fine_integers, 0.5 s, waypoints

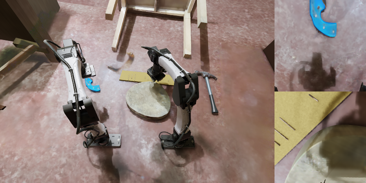R 367 -82 111, 2 1 -100, -76 -65 -3, 2. L 287 325 243, 21 9 -97, 34 -94 -1, 91. Camera -162 40 915, 48 -1 -88, 2 -100 2
36716,-8204,11111,-28314,13122,-269,204,28655,32508,24258,-30239,-5359,-3471,9054

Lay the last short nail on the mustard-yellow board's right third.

43336,-16179,8489,-30785,6448,236,0,28657,32503,24259,-30249,-5330,-3487,9155
